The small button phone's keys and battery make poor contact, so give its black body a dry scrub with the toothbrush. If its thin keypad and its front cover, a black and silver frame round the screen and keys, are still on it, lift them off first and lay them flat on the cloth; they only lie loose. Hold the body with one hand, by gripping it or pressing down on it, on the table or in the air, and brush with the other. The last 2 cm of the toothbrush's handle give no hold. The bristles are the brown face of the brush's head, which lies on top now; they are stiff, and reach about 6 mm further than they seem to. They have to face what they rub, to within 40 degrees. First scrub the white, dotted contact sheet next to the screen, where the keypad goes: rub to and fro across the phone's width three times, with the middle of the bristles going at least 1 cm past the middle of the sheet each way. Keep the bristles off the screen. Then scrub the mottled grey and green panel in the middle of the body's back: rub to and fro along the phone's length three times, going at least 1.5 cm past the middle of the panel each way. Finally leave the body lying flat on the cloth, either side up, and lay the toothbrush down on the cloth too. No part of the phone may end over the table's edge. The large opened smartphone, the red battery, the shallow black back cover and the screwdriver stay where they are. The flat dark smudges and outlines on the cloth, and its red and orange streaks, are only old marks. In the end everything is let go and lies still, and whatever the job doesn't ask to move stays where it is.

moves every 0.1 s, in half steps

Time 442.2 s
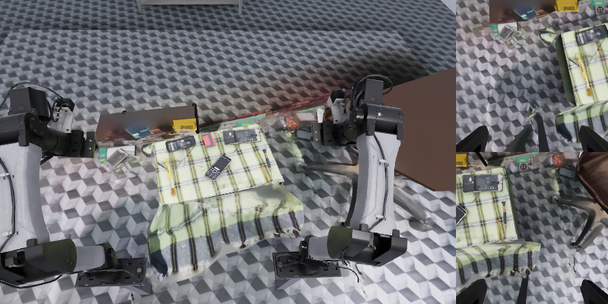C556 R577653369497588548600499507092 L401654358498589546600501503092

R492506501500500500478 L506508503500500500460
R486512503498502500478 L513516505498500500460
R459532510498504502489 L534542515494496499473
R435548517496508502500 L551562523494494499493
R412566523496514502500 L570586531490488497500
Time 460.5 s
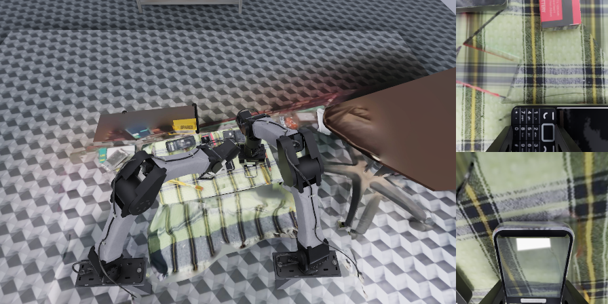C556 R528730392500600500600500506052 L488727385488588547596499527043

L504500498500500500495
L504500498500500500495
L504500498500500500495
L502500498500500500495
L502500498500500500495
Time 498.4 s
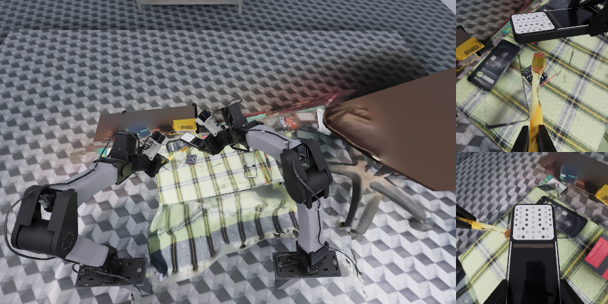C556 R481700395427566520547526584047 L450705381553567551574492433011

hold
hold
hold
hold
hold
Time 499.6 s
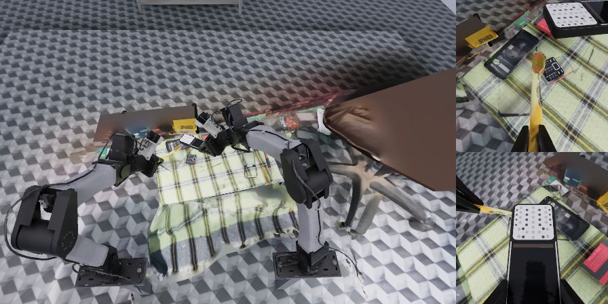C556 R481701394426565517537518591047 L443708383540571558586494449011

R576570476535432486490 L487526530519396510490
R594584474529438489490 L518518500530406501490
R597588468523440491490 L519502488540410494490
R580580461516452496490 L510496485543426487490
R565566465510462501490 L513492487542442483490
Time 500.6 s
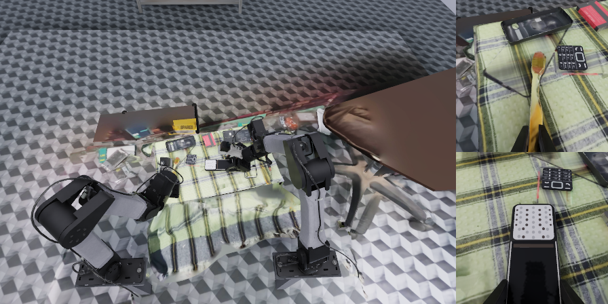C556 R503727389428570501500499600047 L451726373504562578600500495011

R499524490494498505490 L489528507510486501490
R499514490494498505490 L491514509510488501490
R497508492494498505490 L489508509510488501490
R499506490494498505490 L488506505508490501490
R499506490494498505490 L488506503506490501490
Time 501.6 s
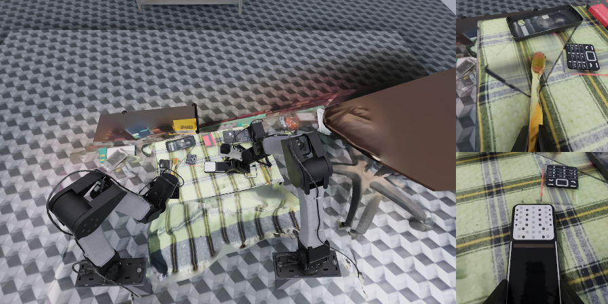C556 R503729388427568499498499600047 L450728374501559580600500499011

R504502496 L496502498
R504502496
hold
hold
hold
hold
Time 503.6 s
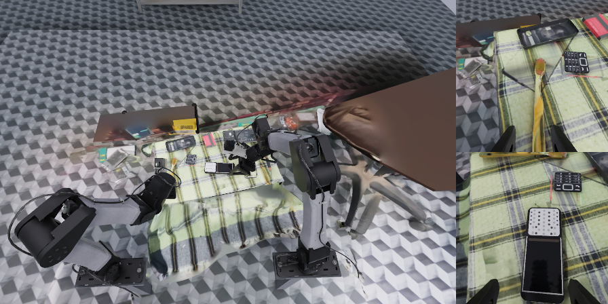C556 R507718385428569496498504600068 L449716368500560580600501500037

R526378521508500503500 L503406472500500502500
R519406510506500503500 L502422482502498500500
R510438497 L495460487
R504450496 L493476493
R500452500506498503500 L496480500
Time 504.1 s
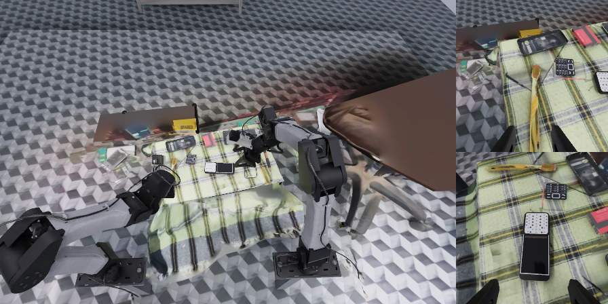C556 R511710387428569495499505600068 L450708365500560580600501500037

R499452506510500503500 L500474504
R497452508511500505500 L503470508506498497500
R497452510513500505500 L503468508506500497500
R497456510511500505500 L505472508506500497500
R497470506506500503500 L500480504
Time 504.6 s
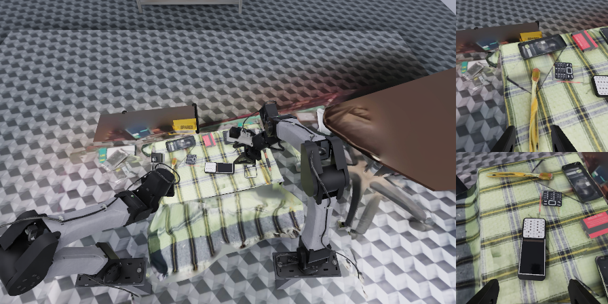C556 R511704388427568498499501600068 L450704366500559581600500500037

R498490502 L500494502
R500504498
R502506498
R500506500
R500506500
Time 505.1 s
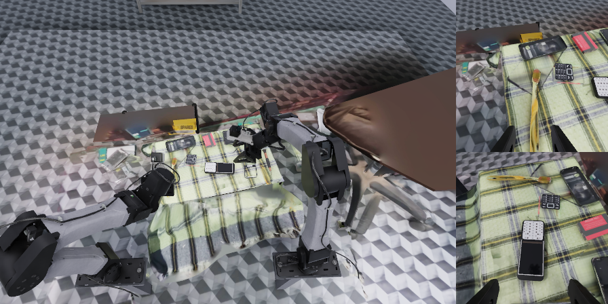C556 R511703388427568499499500600068 L450704366499559581600500500037

R500506500
R500506500
R500506500
R500504500
R500504500
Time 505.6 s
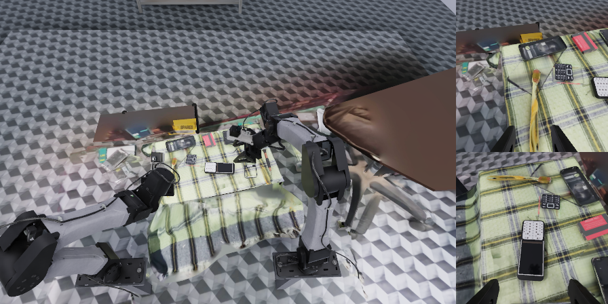C556 R511703388427568499499500600068 L450704366500559581600500500037

R500506500
R500504500
R500504500
R500504500
R500504500
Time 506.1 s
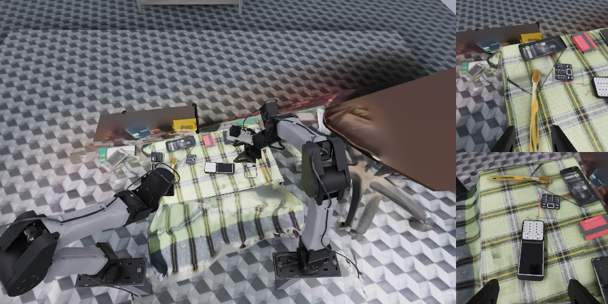C556 R511703388427568499499500600068 L450704366500559581600500500037

R500504500
R500504500
R500504500
R500504500
hold
R500504500
done
